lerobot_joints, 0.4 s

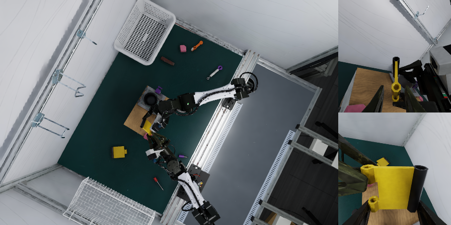R joints 41 104 92 -19 -16 -36, 372 89 259, 44 75 -50, 89 -27 38, 72. L joints -28 66 25 48 -3 -33, 335 138 280, 90 -41 15, -42 -75 50, 34. Camera 286 43 1378, 2 -4 -100, -89 -46 0
{"right_j1.pos": 41.1, "right_j2.pos": 104.5, "right_j3.pos": 91.9, "right_j4.pos": -18.9, "right_j5.pos": -16.1, "right_j6.pos": -35.7, "right_grip.pos": 78, "left_j1.pos": -27.9, "left_j2.pos": 65.5, "left_j3.pos": 25.0, "left_j4.pos": 48.4, "left_j5.pos": -3.1, "left_j6.pos": -33.0, "left_grip.pos": 37}

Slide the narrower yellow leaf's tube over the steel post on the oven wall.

{"right_j1.pos": 41.1, "right_j2.pos": 104.5, "right_j3.pos": 91.9, "right_j4.pos": -19.0, "right_j5.pos": -16.1, "right_j6.pos": -35.7, "right_grip.pos": 34, "left_j1.pos": -27.3, "left_j2.pos": 67.9, "left_j3.pos": 26.3, "left_j4.pos": 50.5, "left_j5.pos": -1.7, "left_j6.pos": -32.4, "left_grip.pos": 38}
